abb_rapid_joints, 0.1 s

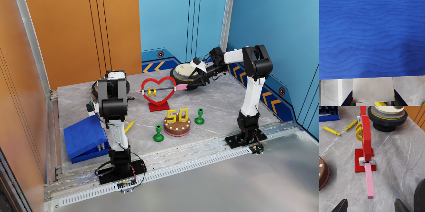R joints 0 92 63 -31 -57 -62, 356 -166 154, 26 83 -49, 96 -27 6, 60. L joints -14 79 58 -73 -23 -105, 212 320 108, 2 39 -92, 100 0 2, 45. Camera -760 404 920, 75 -26 -60, -33 -94 0
T_ROB_R: MoveAbsJ [-0.4,92.4,62.6,-30.9,-56.7,-61.6], vmax, fine, tool0;
T_ROB_R: g_MoveTo 60.2;
T_ROB_L: MoveAbsJ [-14.2,78.9,57.5,-73.0,-22.6,-105.2], vmax, fine, tool0;
T_ROB_L: g_MoveTo 44.7;

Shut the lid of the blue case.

T_ROB_R: g_MoveTo 59.7;
T_ROB_L: MoveAbsJ [-14.5,81.3,54.4,-68.8,-21.4,-107.7], vmax, fine, tool0;
T_ROB_L: g_MoveTo 40.5;
